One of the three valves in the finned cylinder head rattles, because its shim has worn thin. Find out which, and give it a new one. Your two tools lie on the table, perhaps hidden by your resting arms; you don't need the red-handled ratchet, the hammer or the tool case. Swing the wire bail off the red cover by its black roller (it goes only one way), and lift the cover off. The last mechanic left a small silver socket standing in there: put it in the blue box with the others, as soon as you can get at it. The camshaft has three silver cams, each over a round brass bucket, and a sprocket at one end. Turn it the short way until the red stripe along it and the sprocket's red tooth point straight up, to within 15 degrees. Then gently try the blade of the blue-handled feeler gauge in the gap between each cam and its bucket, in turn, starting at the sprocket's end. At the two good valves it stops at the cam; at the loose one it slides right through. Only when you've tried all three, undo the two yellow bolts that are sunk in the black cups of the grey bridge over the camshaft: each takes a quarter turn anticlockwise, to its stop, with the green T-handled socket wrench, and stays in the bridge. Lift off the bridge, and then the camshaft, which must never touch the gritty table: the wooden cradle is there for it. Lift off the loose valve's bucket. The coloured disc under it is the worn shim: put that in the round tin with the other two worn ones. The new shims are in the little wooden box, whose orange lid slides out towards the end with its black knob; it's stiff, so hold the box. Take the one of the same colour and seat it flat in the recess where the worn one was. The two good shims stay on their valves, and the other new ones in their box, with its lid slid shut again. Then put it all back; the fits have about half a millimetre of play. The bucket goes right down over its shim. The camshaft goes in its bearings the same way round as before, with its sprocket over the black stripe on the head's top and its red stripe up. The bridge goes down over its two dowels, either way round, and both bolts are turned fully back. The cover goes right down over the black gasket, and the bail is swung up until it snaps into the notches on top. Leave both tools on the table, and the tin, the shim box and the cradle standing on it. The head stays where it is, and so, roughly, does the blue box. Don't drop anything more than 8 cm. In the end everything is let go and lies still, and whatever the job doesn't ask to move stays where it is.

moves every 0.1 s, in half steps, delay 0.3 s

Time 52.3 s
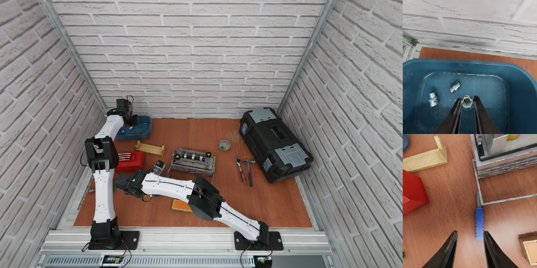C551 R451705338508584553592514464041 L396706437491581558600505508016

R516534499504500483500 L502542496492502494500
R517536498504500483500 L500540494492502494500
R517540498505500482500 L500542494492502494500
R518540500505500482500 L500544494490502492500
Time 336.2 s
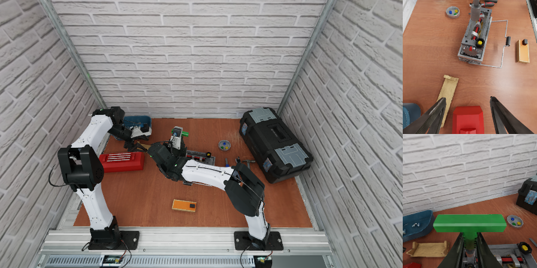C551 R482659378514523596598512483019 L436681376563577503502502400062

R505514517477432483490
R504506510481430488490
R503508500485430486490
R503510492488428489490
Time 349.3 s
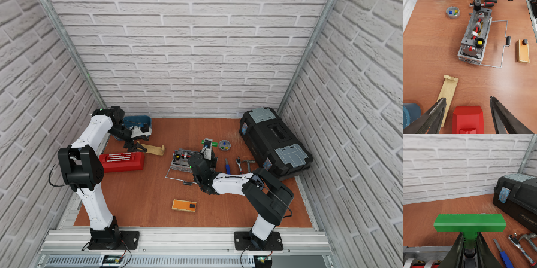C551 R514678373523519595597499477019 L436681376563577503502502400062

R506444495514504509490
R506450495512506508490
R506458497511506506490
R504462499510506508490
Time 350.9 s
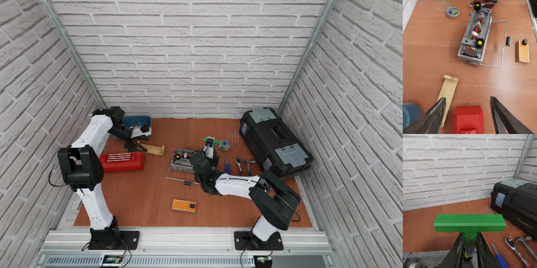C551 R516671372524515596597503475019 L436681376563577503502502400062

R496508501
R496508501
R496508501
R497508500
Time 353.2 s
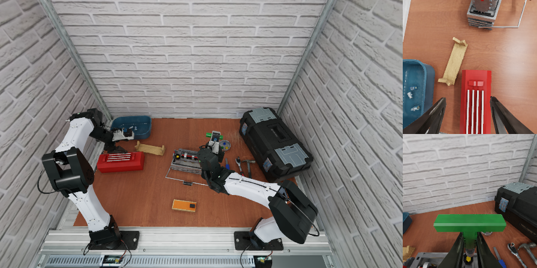C551 R521661372514519597599508485019 L407684376544588516506515401062

R526578466447474489490 L451506490505498514500
R522594461444476489490 L461506492504500513500
R523596457444480491490 L466506495502500511500
R525586450446484494490 L471508494501500510500
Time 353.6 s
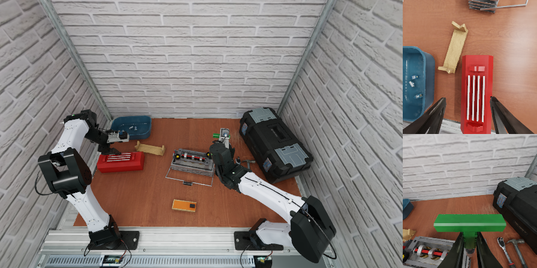C551 R527665369504538593600503495019 L399686375537591518506516402062

R527580446446486497490 L472510493500500508500
R526578442448488499490 L476518495498500507500
R527576441446492500490 L482524495496500504500
R519554453460494501490 L488522495
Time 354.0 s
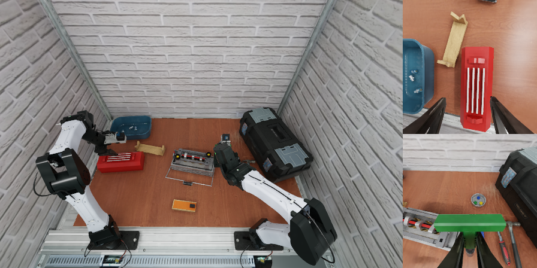C551 R530678365500560580600498502019 L396686374534592518506517402062

R518554449457496501490 L489526497494500503500
R521560443455496500490 L489534497490500501500
R526566433449500500490 L489540497489500499500
R528572424443500500490 L488546495487500501500
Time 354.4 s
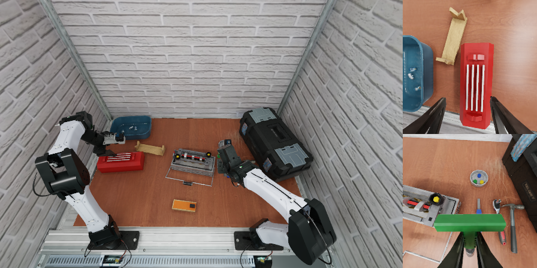C551 R534689358497577564600498507019 L395687374533593518506517402062

R526566418442502501490 L489542494489500499500
R524562413440502503490 L490536495490500501500
R523554412442504504490 L490534495492500500500
R522548408440506505490 L492534494490500501500
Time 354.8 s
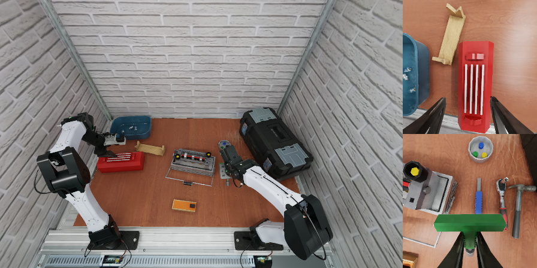C551 R537698350497589545600500508019 L394690374534593515506514401062

R520548409440506503490 L492534494492500500500
R519548416443506500490 L492534494492498500500
R515536433456506499490 L492532494492500500500
R514530444463504495490 L492530497492500500500
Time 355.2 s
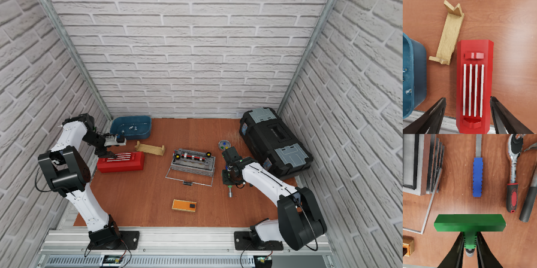C551 R540707340496598520600503505019 L394692374534593514506512401062

R515526451469504496490 L492528497492500500500
R515526454471504494490 L492526497492500500500
R516524456472504493490 L492522497493500501500
R516520458475502493490 L492518497
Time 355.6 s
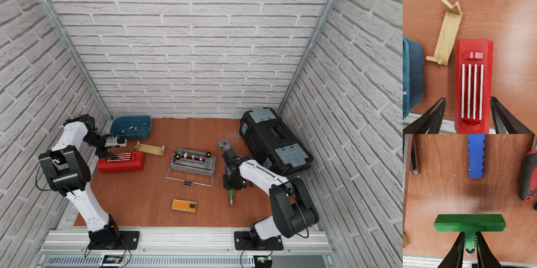C551 R541714333497600501600503503019 L394694374535593512506510401062

R518518460475502493490 L492516497
R515512463479502495490 L492516497
R516512464479502495490 L492516497
R516510464479502495490 L492514497
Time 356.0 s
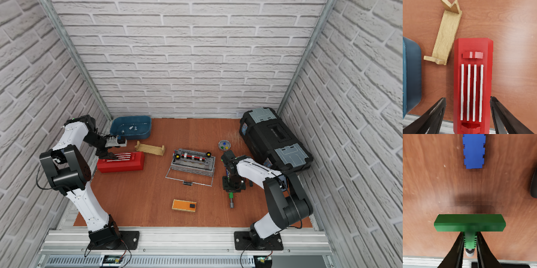C551 R541718331499600493600501502019 L394695373535593511506510401062

R516514461478502493490 L494508497
R516510464479502495490
R516508464482502495490
R516506464483502496490
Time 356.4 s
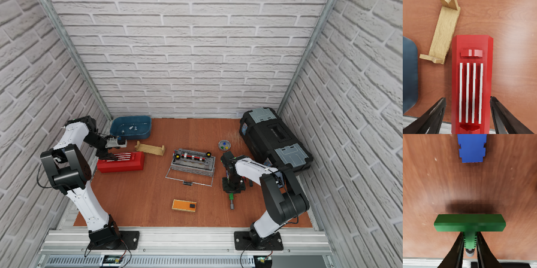C551 R542720330501599489600500502019 L393697373535593509506507400062

R516506464485502495490
R516506464485502495490
R516506464485502495490
R515506465486502496490
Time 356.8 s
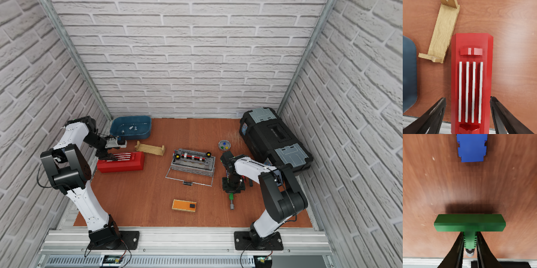C551 R542720330501599488600499502019 L393697373534594509506507400062

R513504470489502497490
R508502479492500497490
R503500492
R501498499
hold
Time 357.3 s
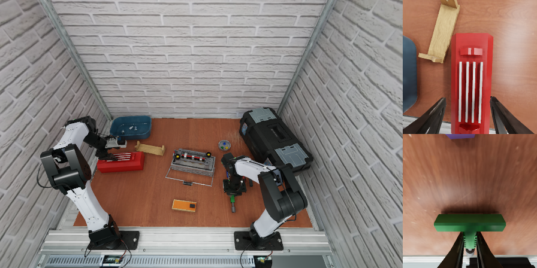C551 R543721326502599483600498501019 L393697373534594509506507400062

hold
hold
hold
L500510500499500499500
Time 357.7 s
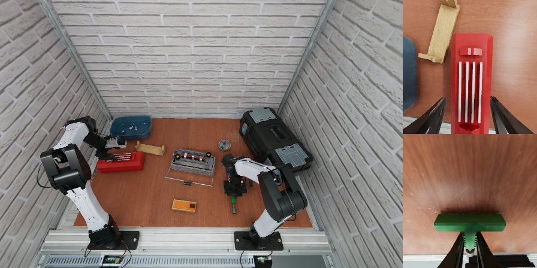C551 R544721325503598481600497501019 L393697373534594509506507400062

L500518500496500498500
L499526499494500497500
L499526499494500497500
L499524499
L500522500494500497500
L500526497494500497500
L500530497493500495500
L500528497494500497500
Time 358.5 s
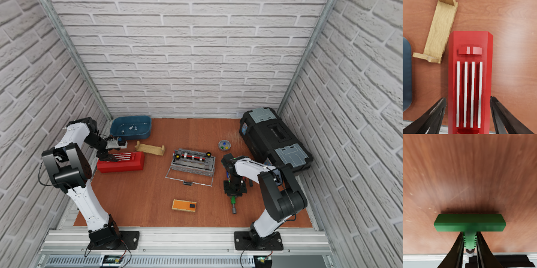C551 R544721325503598481600497501019 L393699373535593506506505400062

L500520497
L501516499
L500512500
L500512500
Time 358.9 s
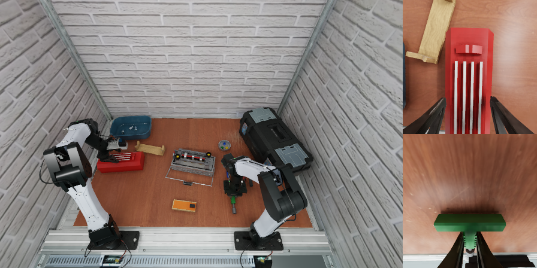C551 R544721326503598481600497501019 L393702372536593504506502400062

L500514500
L500514500
L500512500
L501508499
L501506499
L501504499
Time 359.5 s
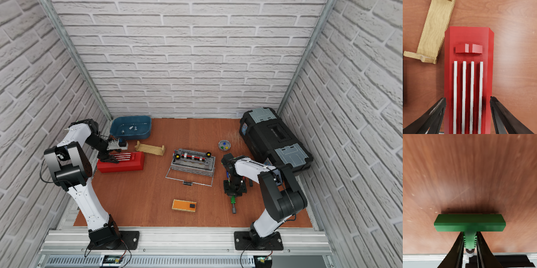C551 R544721326503598482600497501019 L393703372536593503506501400062

hold
hold
hold
L501500499499500499460
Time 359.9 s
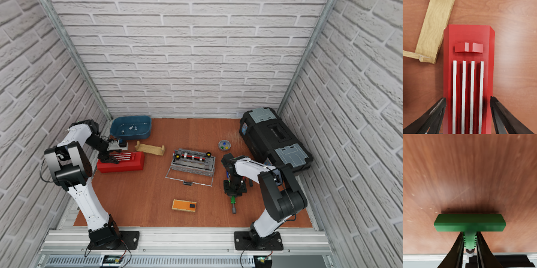C551 R544721326503598482600497501019 L393704372536593503506501400062

L501500499500500500460
L500500497497500500460
L500500497500500500460
L500500497500500500460
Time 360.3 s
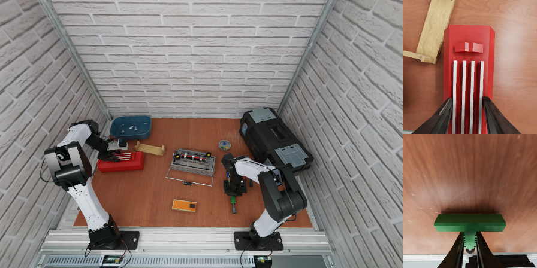C551 R544721326503598482600497501019 L393703373537593504506502400043

L500500497500500500460
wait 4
R500500500501500501524
R500500500501500501524
R500500500500500500520
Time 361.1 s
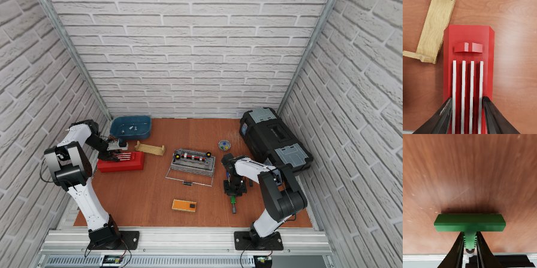C551 R544721326503598482600497501019 L393703373537593504506502400042

hold
hold
hold
R495490507507500505500 L500484500503498503490
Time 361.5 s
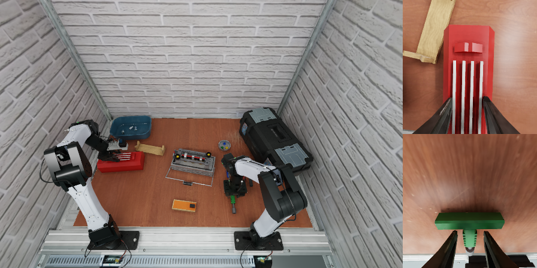C551 R544720326503598482600497501042 L393703372537593504506502400042

R492480512511500506500 L498466504508498503490
R487460525523500511500 L512430513518500508490
R486444532533500516500 L526396523529504511490
R483444532534496520500 L545376532535506512490
R483454529530494521500 L560370537536506510490
R483470523523492520500 L565384539534504507490
R483482520520488522500 L565396539529502506490
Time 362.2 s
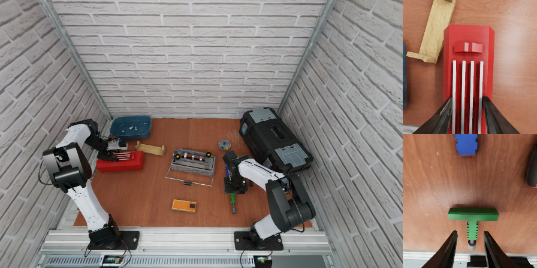C551 R542712330496600497600504501042 L395697373534594509504508400042

R481486520521486524500 L563396537530502503490
R481488520523484525500 L563392540530500503490
R478488523523480525500 L566384535533500500490
R477486526526480525500 L571382531533500500490
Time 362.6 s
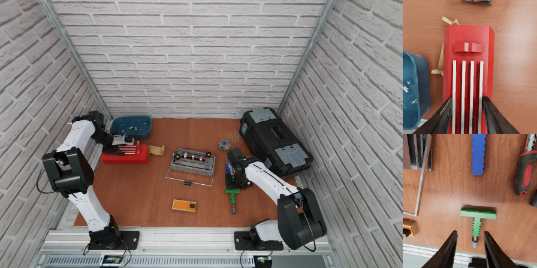C551 R541707333486599508599513506042 L406688376532594514499515401042

R477486526524480524500 L570384523533502500490
R477484526527478524500 L573384521533502497490
R477482526529476523500 L573384518534502496490
R479482524530478521500 L571384516533500495490
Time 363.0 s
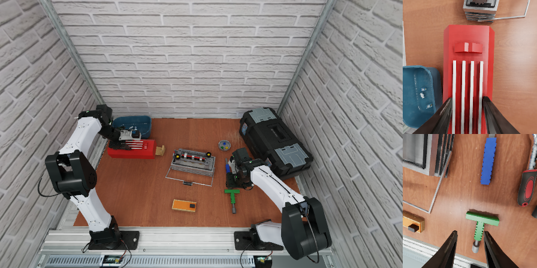C551 R539704336475595517596522515042 L417680378533593519495522402042

R479478527534474523500 L574382514533498492490
R479474530538472525500 L576380512533496492490
R479478527532476520500 L556394511530496492490
R479474527536474519495 L560404513527500492490
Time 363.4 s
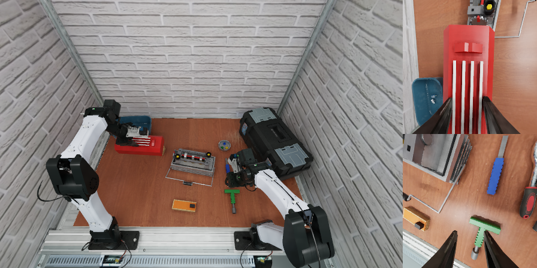C551 R538702338467591524593527525042 L426673378534591522493526404042

R477470529541472519495 L566414513527504492490
R483468526543474518500 L581422513523506490490
R483464526544474516500 L599428511522506488490
R483466526540474515500 L596430514521504487490
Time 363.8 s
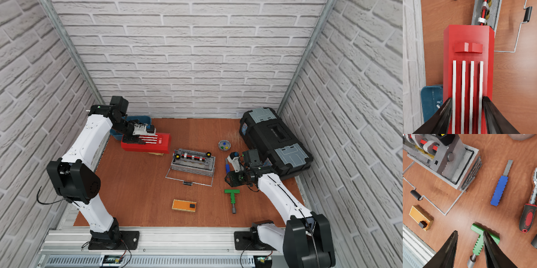C551 R537698341456583534587530540038 L437667377537590525492530405042

R485468522538476512500 L593438513518502487490
R485470519536476510500 L591444515515502487490
R486472515536478510500 L591448515515502487490
R488472514535480509500 L596450508512502486490
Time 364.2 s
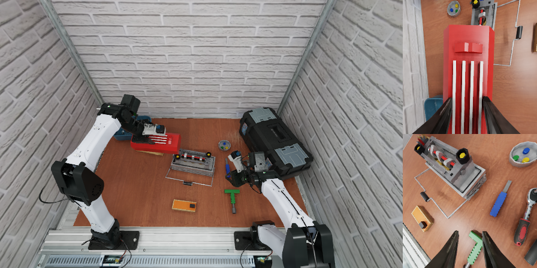C551 R537694344448574542581527552038 L451664374540589523486530406042

R488472514535480509500 L596450502512502486490
R488470514534480507500 L595448504514502485490
R488468514536480508500 L594450499512502484490
R487466512538478506500 L594452496511502485490
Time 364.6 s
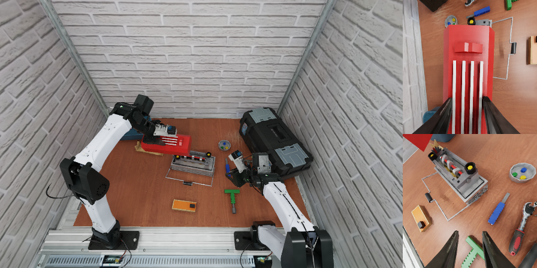C551 R536691345443568547576522561038 L463664372543588519483528405042

R485466511538478506500 L594452496512502484490
R490470509537480505500 L594466499509502486490
R493474507532484506500 L585476502506500486490
R494480505527486506500 L573478509508498488490
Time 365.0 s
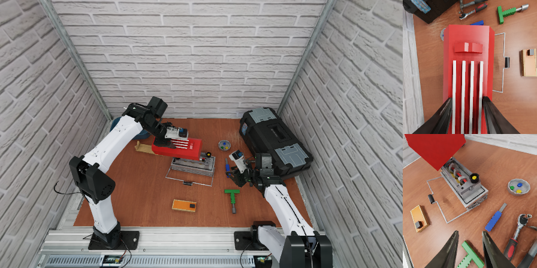C551 R536687346438559552571512570038 L477664367545588513479525405042

R493482504522488504495 L556482520509496489490
R491484502520490504495 L542480529512496489490
R491486502517492504500 L535476533512496489490
R491488502514492504500 L534474534513496488490
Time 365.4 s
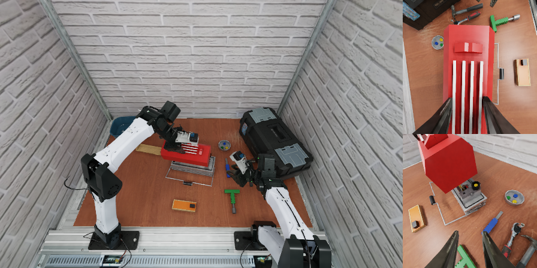C551 R536685347436554555568506573037 L485669363544590507477519404042

R493490504511494503500 L532468533515498487490
R494492503510494505500 L530466530516498488490
R496492504510494505500 L530466530516498488490
R496492504510496505500 L530468530516498488490
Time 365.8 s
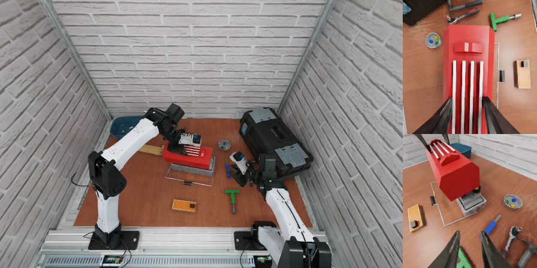C551 R536684347435551556566502575033 L487674364542591503478514404042

R496494501508496503500 L532470530515498489490
R497496500507496502500 L531468529515498487490
R499496501 L531464529516498488490
L528458526518500487490
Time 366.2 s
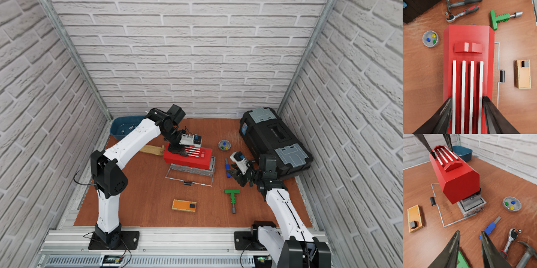C551 R536683347433549556565501576033 L487676364541591502478512403042

L528456526518500487490
L528456526518500487490
L528456526518500487490
L528456526518500487490
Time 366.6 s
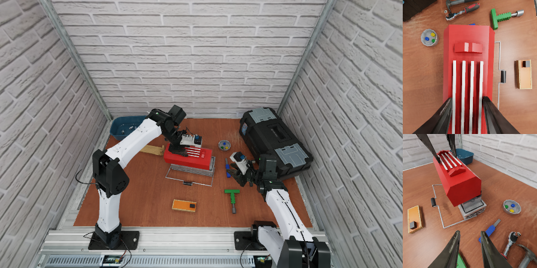C551 R535682347432547557564499577033 L487677365540591502478512403042

L526460523515500487490
L519472515510498491490
L510486508506498495490
L504494502
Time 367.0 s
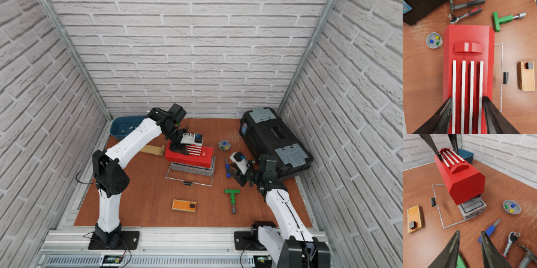C551 R535682347432547557564499577033 L489673367544590506478517404042

L501496499
L499496499
L497498497
L497498497
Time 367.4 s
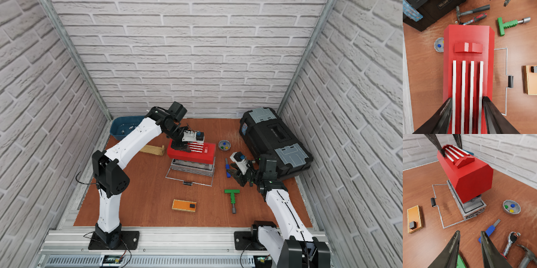C551 R535682347432547557564499577033 L491672368545589509479520404042

L497498497
L497498497
L497498497
L497498497
L497496497
L499494499
L499492499
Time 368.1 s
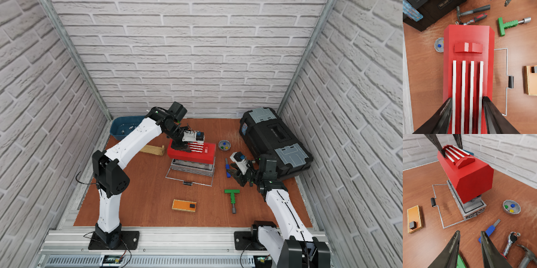C551 R535683347432547557564499577033 L491672368545589509479520404042

L500490500
L500492500
L500494500
hold
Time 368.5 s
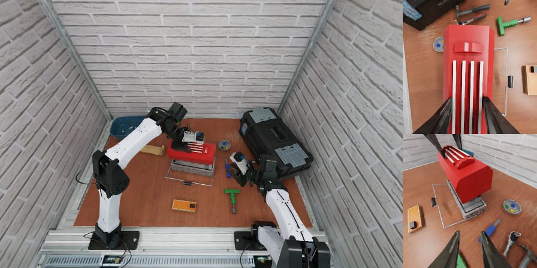C551 R535683347432547556564499577033 L491672368545589508479520404042

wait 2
L501516501496500501490
L503532503493500504490
L505550506490500507490
L507564507487502509490
L507564507487502509490
L505572509484500509490
L502566509485500508490
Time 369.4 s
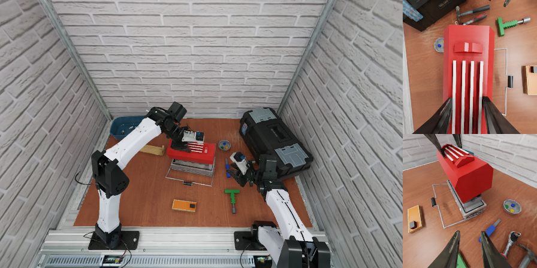C551 R535683347432547556564499577033 L491672368545589509479520404042

L502556509487500506490
L501556507487500506490
L503556506487500506490
L503556506488500505490
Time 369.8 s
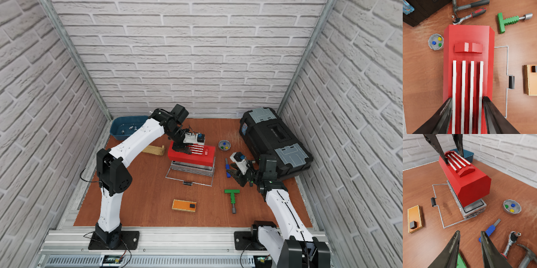C551 R535683347432547556564499577033 L491678368543590505479515404042

L503554506488500505490
L503556506487500506490
L500562503485500508490
L500560503485500508490
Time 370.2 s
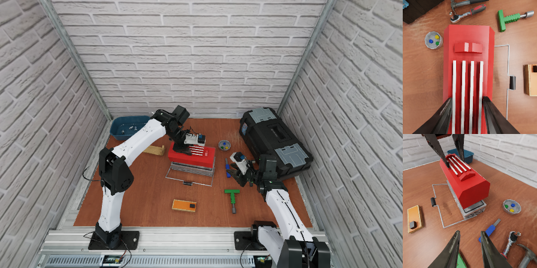C551 R535683347432547557564499577033 L491680369542591504479514403042

L499548501488500505490
L499540501490500504490
L499540501491500505490
L497540500490500504490
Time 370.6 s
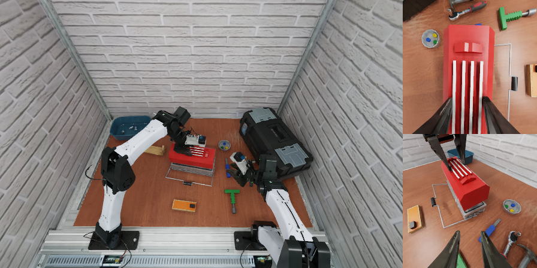C551 R535683347432547557564499577033 L492683369541591502478512403042

L497540500488500505490
L497538500491500505490
L499530499491500505490
L497512497
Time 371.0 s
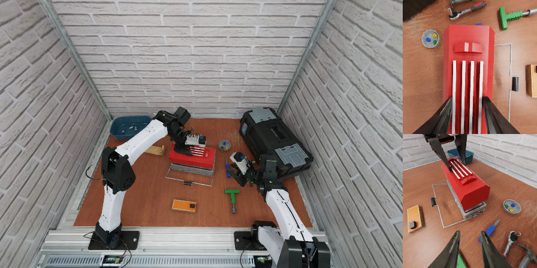C551 R535683347432547557564499577033 L492683369541591502478512403042

L497498497
L497494497
L497494497
L497494497
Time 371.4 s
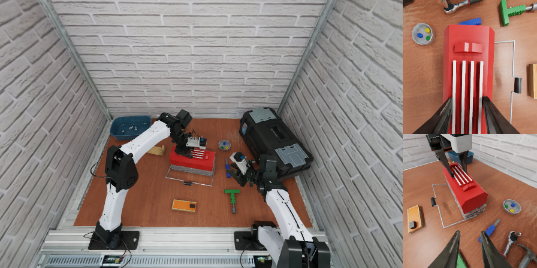C551 R535683347432547557564499577033 L492689370539592499478508403042

L499494499
L500494500
L499494501
L500494503
L500496503
hold
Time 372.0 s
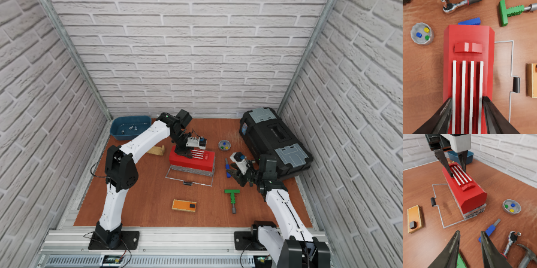C551 R535683347432547557564499577033 L492688369539592498478507403042

hold
hold
L503502500
L503504500
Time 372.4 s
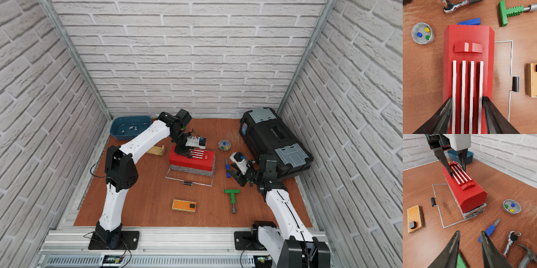C551 R535683347432547557564499577033 L491688369539592498479507403042

L510504496
L516506494500502500490
L510508499499502501490
L503510506496500501490
L501512504
L503514503
L506514503494500503490
L507512507
L504514504493500504490
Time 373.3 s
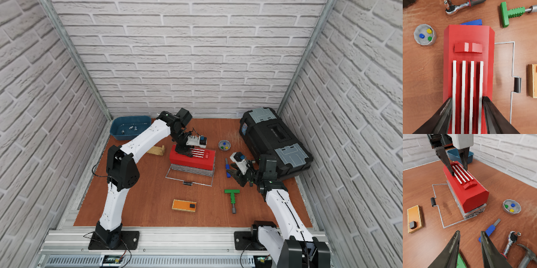C551 R535683347432547557564499577033 L492688370539592498479507403042

L503516503490500504490
L500516500491500502490
L499516499493500501490
L497514497
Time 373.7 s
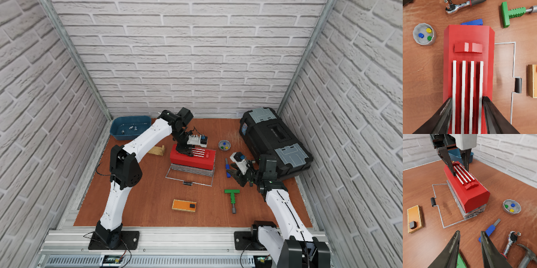C551 R535683347432547557564499577033 L493688371538593496478505402042

L497514497
L497514497
L499514496
L499514496
L499514496
L499514496
L499514496
L499514496
